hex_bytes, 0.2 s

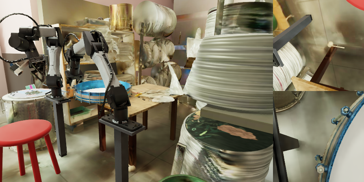R -422 209 1137, -27 87 41, 79 -5 62, 43. L -476 125 866, 42 88 -22, -52 43 74, 92. Camera 325, 0 22 98, 100 0 0

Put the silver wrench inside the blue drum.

7F38C875B79081A8C985E80080080080080080000F
